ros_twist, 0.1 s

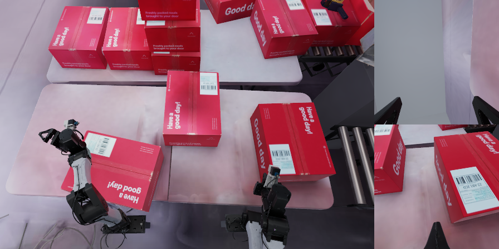R 182 -346 287, 82 -16 -55, -20 -98 -1, 0. L 372 640 273, 31 93 -18, -5 -17 -98, 94. Camera -17 0 1248, 42 -1 -91, -1 -100 1

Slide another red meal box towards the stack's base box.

right_twist: {linear: {x: 0.000, y: 0.000, z: 0.000}, angular: {x: 0.00, y: 0.00, z: 0.00}}
right_gripper: {position: 0.000}
left_twist: {linear: {x: -0.008, y: 0.010, z: -0.001}, angular: {x: 0.01, y: -0.04, z: 0.03}}
left_gripper: {position: 0.095}
